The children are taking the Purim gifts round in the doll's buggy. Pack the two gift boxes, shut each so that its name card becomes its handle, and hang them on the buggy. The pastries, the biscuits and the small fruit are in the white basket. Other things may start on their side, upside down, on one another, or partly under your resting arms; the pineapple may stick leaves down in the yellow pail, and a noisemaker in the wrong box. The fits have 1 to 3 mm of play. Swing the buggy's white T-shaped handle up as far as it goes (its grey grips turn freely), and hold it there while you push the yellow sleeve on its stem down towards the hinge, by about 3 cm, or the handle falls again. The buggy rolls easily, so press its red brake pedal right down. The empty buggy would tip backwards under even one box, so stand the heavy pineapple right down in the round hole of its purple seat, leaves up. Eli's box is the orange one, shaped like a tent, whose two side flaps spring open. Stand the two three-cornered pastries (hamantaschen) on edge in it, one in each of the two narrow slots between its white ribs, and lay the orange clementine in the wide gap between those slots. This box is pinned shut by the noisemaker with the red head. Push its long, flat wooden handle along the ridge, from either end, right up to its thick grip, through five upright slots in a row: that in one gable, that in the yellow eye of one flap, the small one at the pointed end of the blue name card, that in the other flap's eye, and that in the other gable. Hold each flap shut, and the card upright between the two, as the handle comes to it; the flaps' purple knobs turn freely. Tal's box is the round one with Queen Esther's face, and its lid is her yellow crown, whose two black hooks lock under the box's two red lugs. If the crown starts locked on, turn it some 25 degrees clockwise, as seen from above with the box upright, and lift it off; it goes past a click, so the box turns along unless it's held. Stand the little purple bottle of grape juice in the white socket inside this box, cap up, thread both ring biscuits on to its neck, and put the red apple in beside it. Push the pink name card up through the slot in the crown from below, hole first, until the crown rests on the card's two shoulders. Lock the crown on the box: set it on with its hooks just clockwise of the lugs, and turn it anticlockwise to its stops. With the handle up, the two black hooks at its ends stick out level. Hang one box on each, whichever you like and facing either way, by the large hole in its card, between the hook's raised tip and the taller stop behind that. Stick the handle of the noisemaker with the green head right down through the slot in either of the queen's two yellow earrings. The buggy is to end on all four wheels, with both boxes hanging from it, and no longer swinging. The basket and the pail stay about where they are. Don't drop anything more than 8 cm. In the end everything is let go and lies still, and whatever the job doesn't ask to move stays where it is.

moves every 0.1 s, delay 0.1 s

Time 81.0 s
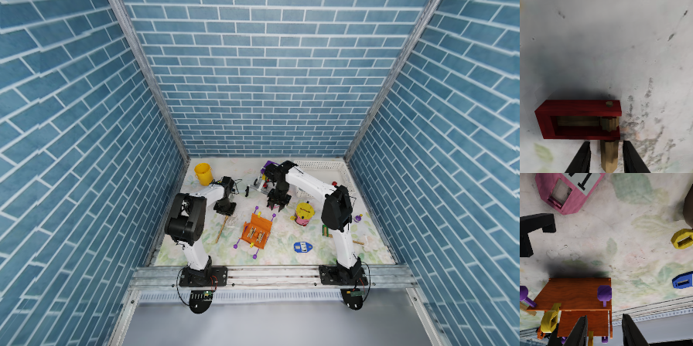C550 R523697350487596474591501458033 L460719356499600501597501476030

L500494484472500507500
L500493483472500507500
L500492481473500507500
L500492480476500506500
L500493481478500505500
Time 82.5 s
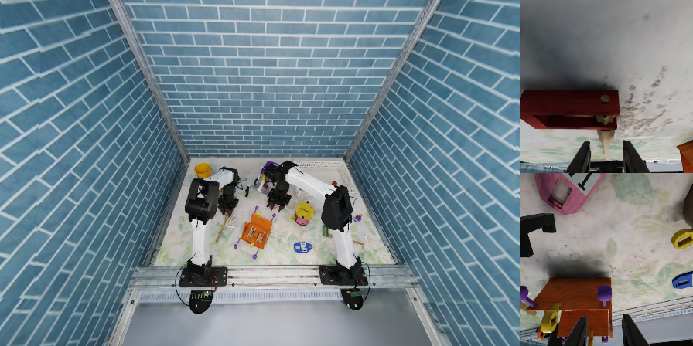C550 R523697350487596474591501458033 L460716353489591461597501475030

hold
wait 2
L501504501
L500507501
L500509501
L500511501
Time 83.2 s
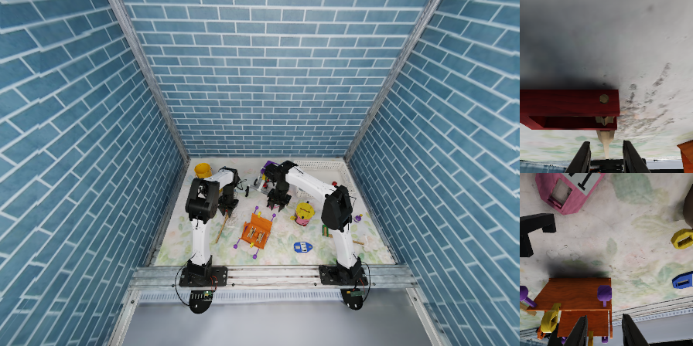C550 R523697350487596474591501458033 L460716352488591459597501475030

L500513501
L499512500
L499510499
L499507499
L499506499
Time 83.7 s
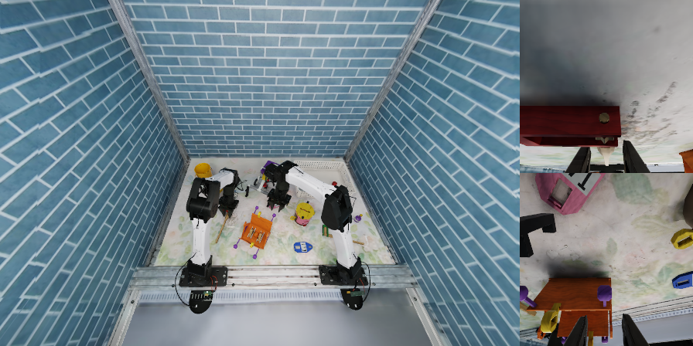C550 R523697350487596474591501458033 L460719353488591460597501475030

L499505498
L499504499
L499503500
hold
hold
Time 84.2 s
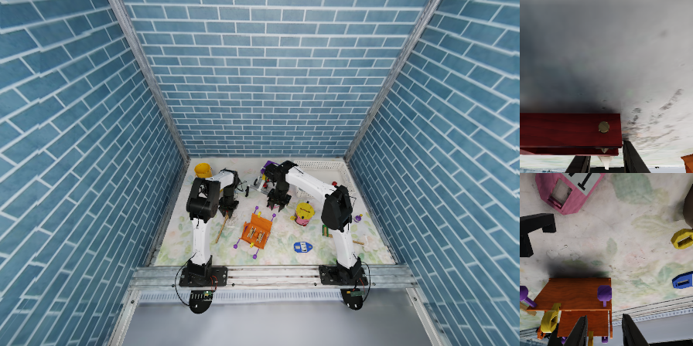C550 R523697350487596474591501458033 L460720353489591460597501475030

hold
hold
L499500499500500500477
L499500499500500500477
L500500500500500500488
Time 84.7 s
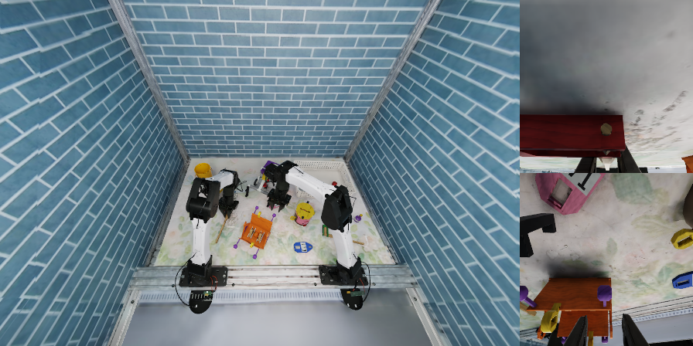C550 R523697350487596474591501458033 L460720353489591460597501476017

L501500500500500500493
L501500500500500500494
L501500500500500500494
hold
hold
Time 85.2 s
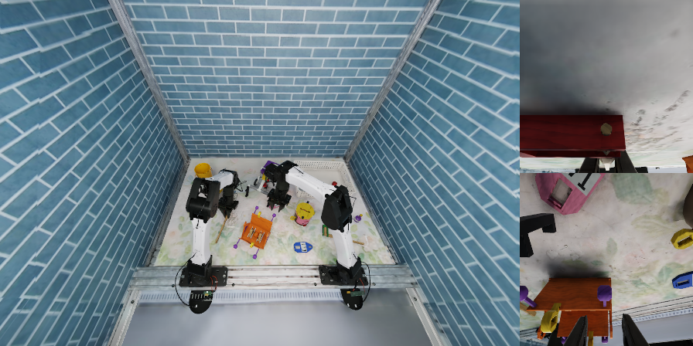C550 R523697350487596474591501458033 L460720353489591460597501476015

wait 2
L501487500
L501475500
L497461500502493500490
L492449501504487499490
L487450501505480499490
L484454500506475500490
L484463499506473500490
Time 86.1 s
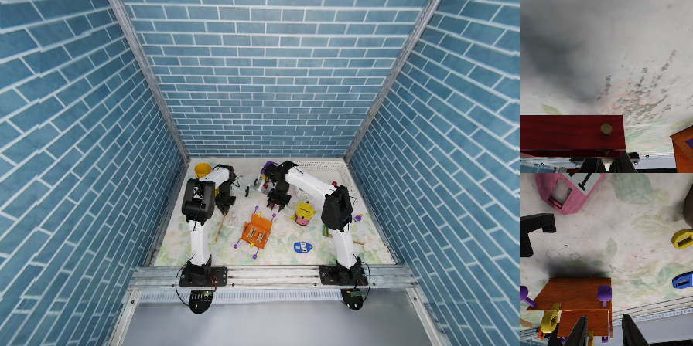C550 R523697350487596474591501458033 L457711353495592461599500487015

L485469498505473500490
L486472499505472500490
L486473499505472500490
L487476499504471500490
L489478499503471500490
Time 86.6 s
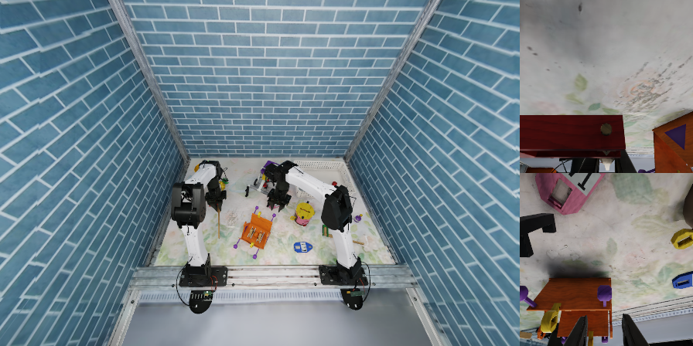C550 R523697350487596474591501458033 L451703354507594466598499520015

L490482499502471500490
L491485500501471500490
L493489500499471500490
L494492501499471499490
L496496502498471499490
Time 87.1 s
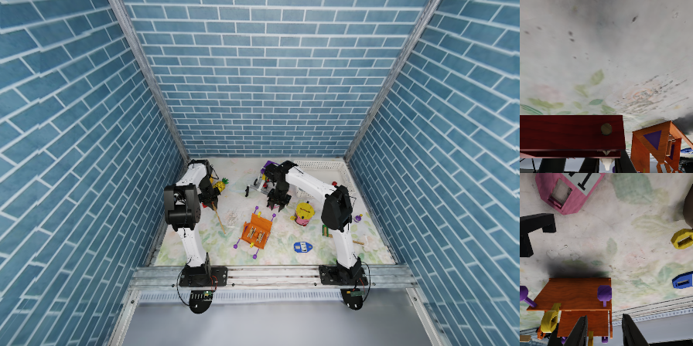C550 R523697350487596474591501458033 L446700355519594471586499551015

L496499503498471498490
L497500505498471498490
L498501506497471498490
L501500505498471499490
L503500504498471499490
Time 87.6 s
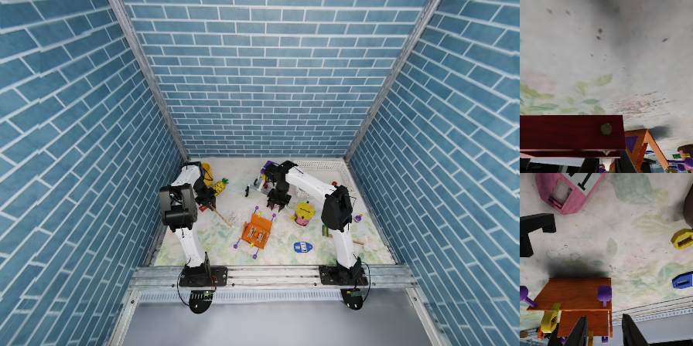C550 R523697350487596474591501458033 L444702356530592474564500576015

L506498501499478500490
L507494501501485500490
L508490501503491501490
L509489500503494501490
L509490499503495501490
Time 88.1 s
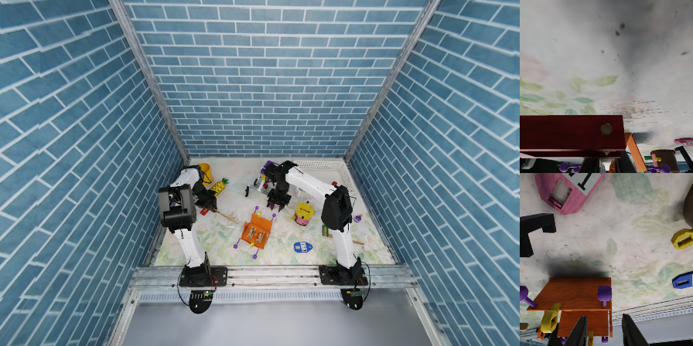C550 R523697350487596474591501458033 L446704355536590477547503588015

L510491498503496501490
L508491499503496501490
L505490501503497501490
L503490503503498501490
L502491502503498501490
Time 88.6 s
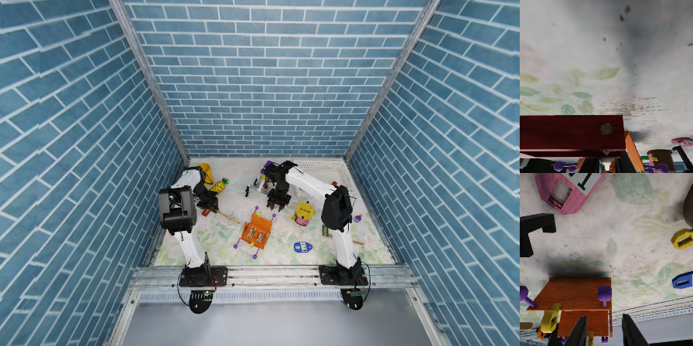C550 R523697350487596474591501458033 L448704354537590478545504589015

L502491502503499501490
L502491502503499501490
L502491502503499501490
L501494502
L500497501
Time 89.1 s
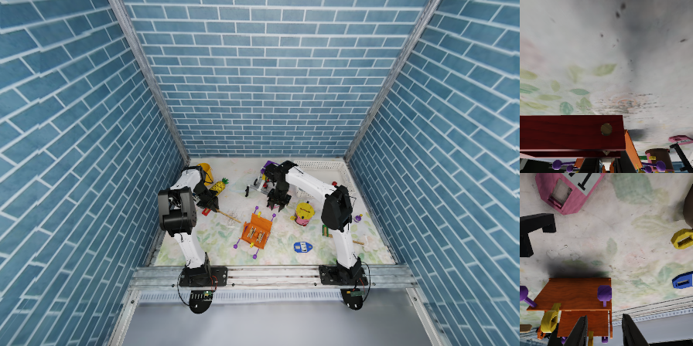C550 R523697350487596474591501458033 L448702354536591480544502590015

hold
hold
hold
R499508498
R498514496
R498519495
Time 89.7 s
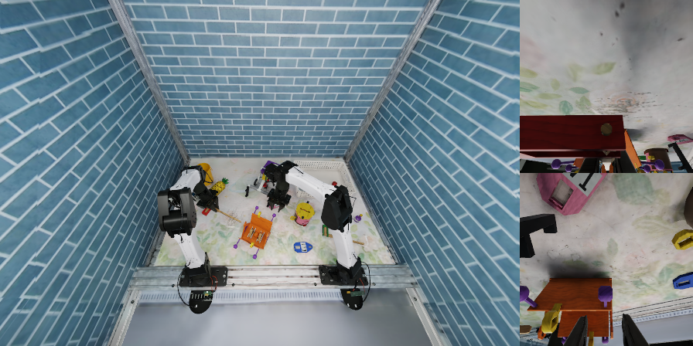C550 R522698350487596474591501458033 L448702354536591481543502590015

R498515496
R496511497
R496509496
R497509495
R498508495
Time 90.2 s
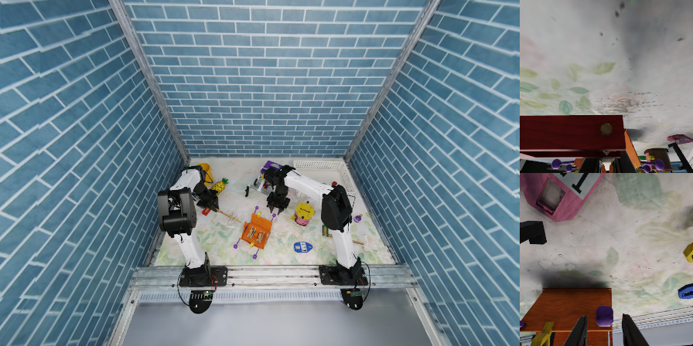C550 R522704349487596474591500458033 L448702354536591481543502590015

R497507496
R498507495
R498505495
R498502496
R499499497
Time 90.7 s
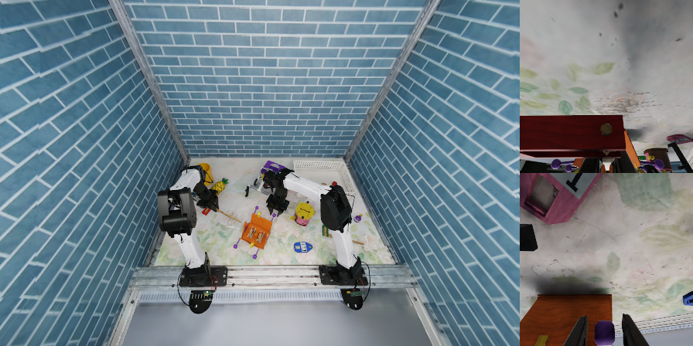C550 R522708349487596474591501458033 L448702354536591481543501590015

R499498497
R500498496
R500498496
R500498496
R500496498
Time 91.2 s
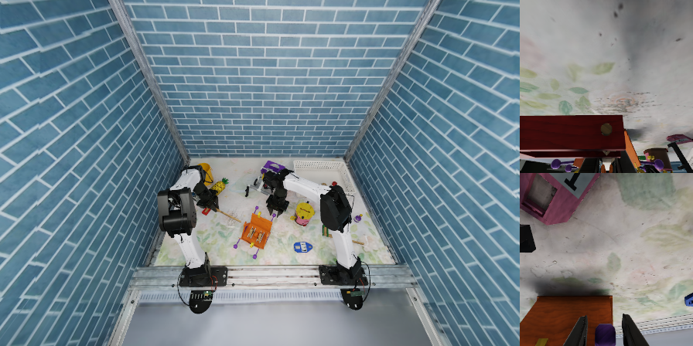C550 R522708348488596474591500458033 L448702354536591481543501590015

R500496499
R500495500
R500496500
R499498500
hold
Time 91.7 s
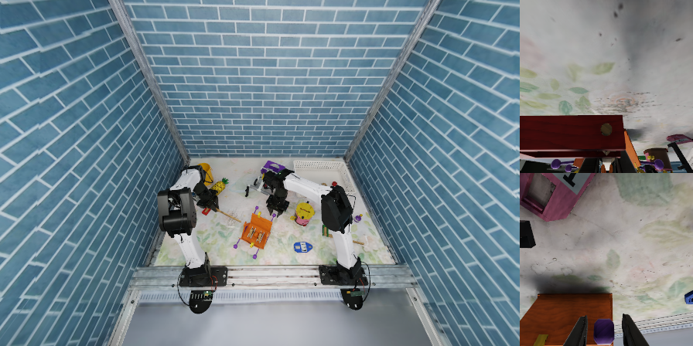C550 R522707348487596474590501457033 L448702354536591481543501590015

hold
R500500500499499500477
R500500500499499500476
R500500500499499500487
R500500500499499500494
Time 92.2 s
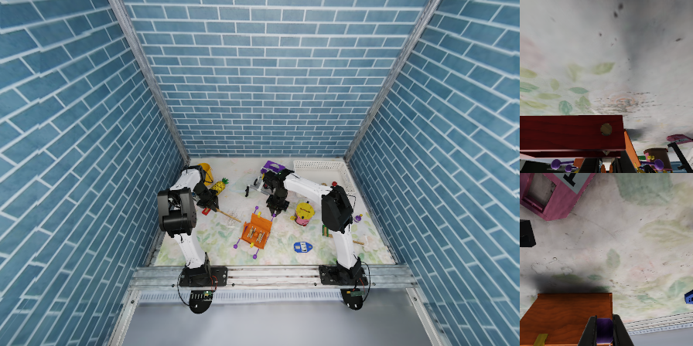C550 R522707348487596474590501457016 L448702354536591481543501590015

R500500500499499500494
R500500500499499500494
R500501501500499500504
R500502501
R500503501
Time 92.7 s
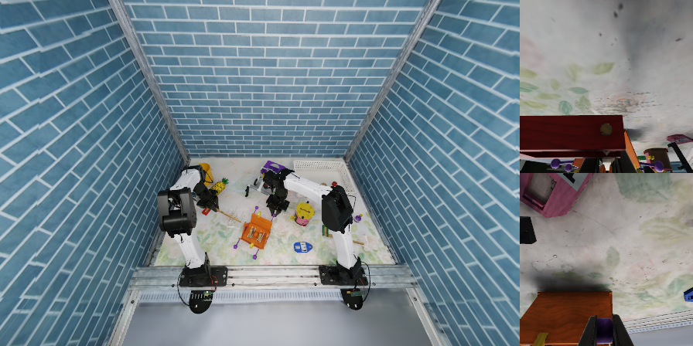C550 R521707348487596474590501457016 L448702354536591481543501590015

R500503501
R500503501
R500503501
R500503501
R500503501
R500503501
R500502501
hold
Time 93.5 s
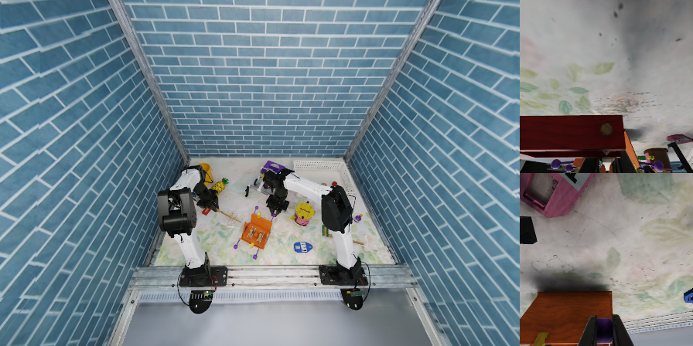C550 R521707348487596474591501458016 L448702354536591481543501590015

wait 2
L502500498
L504500496500499499490
L506500494
L508500493
L510500492500498498490
L510499493501498498490
L508499495502498498490
L505499497
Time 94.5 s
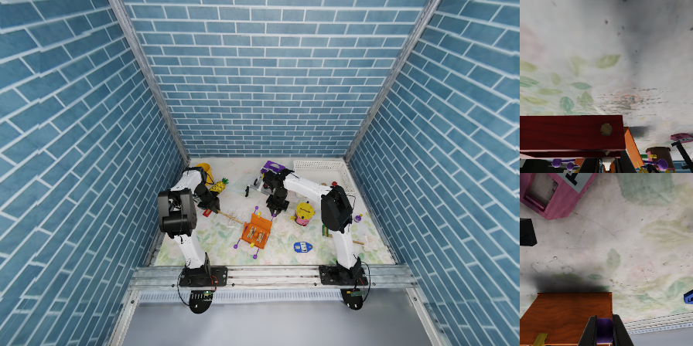C550 R522707348487596474591501458016 L450702352537591480543503590015

L504499499
L503500500
L503500499
L503500499
L503499499
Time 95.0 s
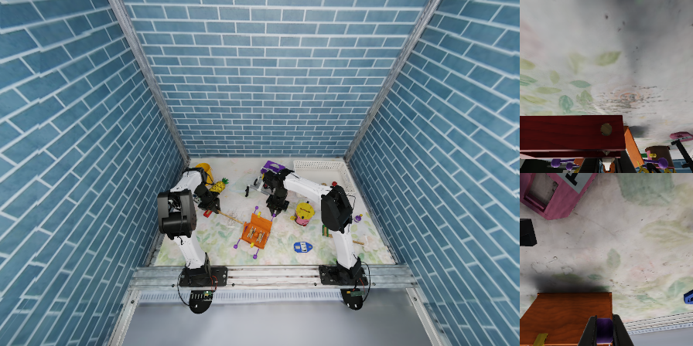C550 R522707348487596474591501458016 L451702352537591481543502590015

L502499501
hold
hold
hold
hold
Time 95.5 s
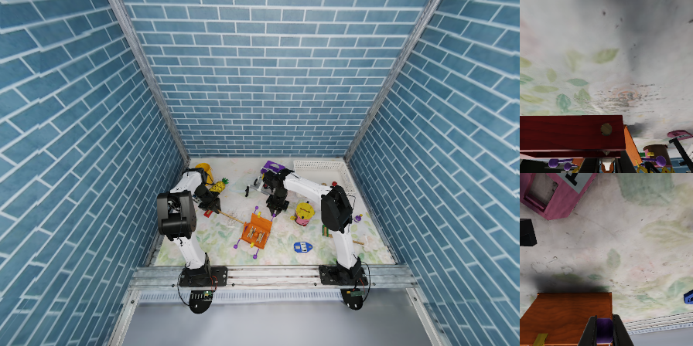C550 R522707348487596474591501458016 L451702352538591482542500591015

hold
L502501498
L504501498
L506500497
L506499499
L506499499500500501490
L506499499
L504500499
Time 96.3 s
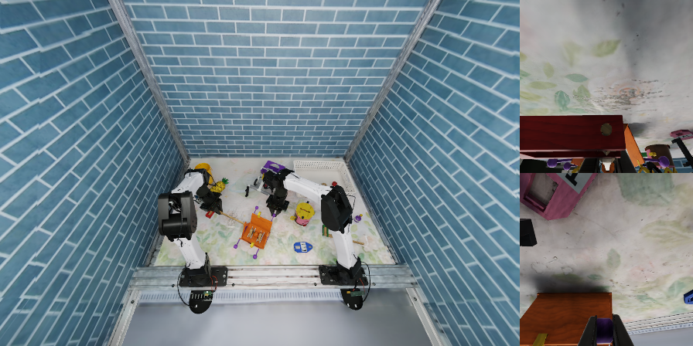C550 R522707348487596474591501458016 L454702351538591481543501590015

hold
hold
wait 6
R497495493 L504500498
R494489486499501500500 L509500495
R490484477 L514501493
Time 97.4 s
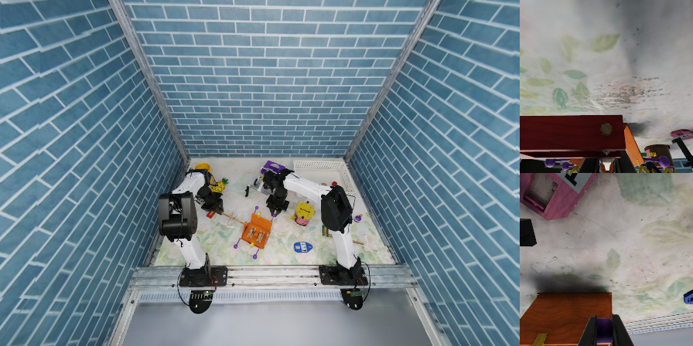C550 R521707348487596474591501458016 L455702350538591481542501591015

R487480470 L516501493
R489481472 L511501497
R490484472 L506501501
R491488474 L502501503
R491491475 L502501503
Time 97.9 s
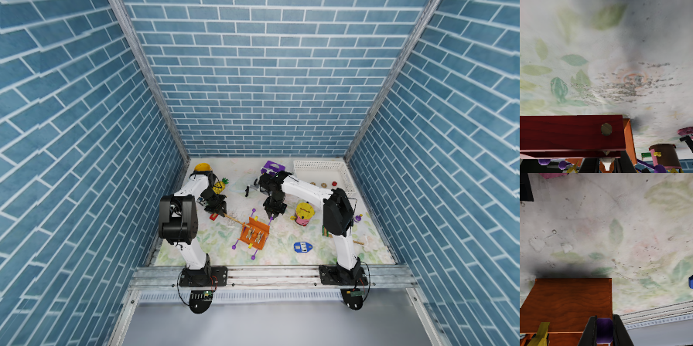C550 R518703341488596475590500457016 L459702348537591480543502590015

R492492477 L502501503
R493495480 L502501503
R495497484 L502501503
R496498486 L502501503
R496499487 L502500503
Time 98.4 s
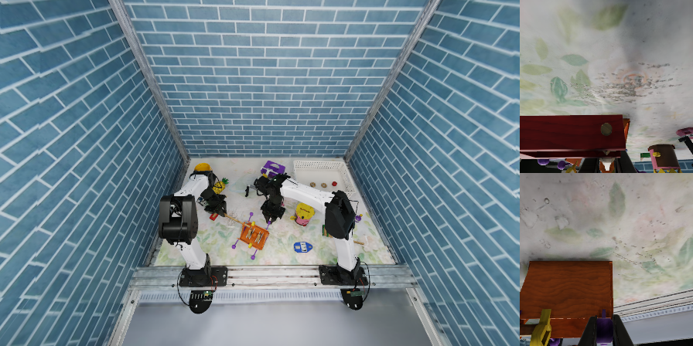C550 R515701335487595473590500457016 L459702348537591480543502590015

R497499488 L501500502
R497499490 L501500502
R499499493 L501501502
R501499497 L501501502
R502499499
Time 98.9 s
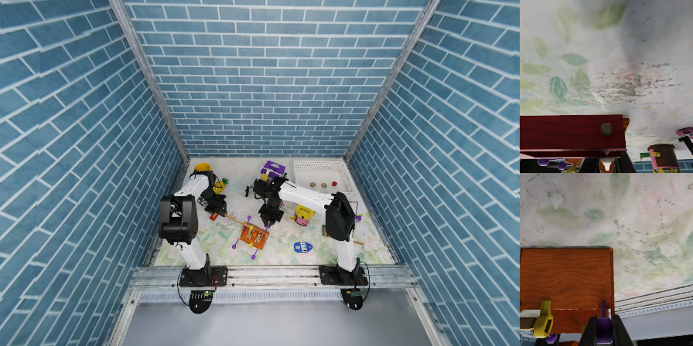C550 R513701331486595471591500458016 L460702348537591480543502590015

R503498500
R503498500
R503498500
R503499500
R502498500503498500500
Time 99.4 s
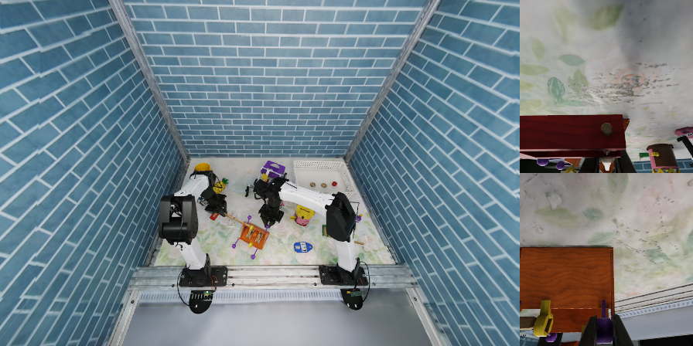C550 R513701330486595471590500456016 L460702348537591481542501591015

R502498500502498500500
R501498500502497500500
R501499500
hold
hold
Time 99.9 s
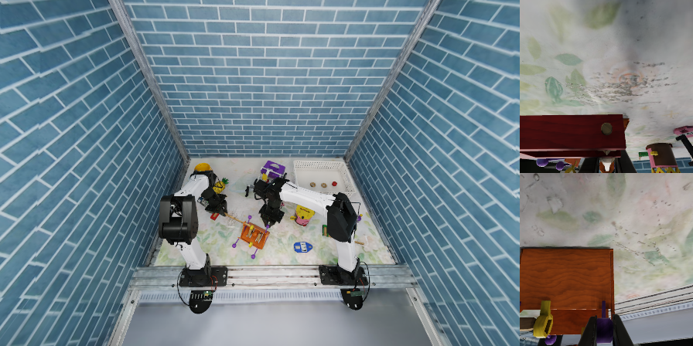C550 R513701331486595473590500456016 L460702348538591482542501591015

hold
hold
hold
hold
hold
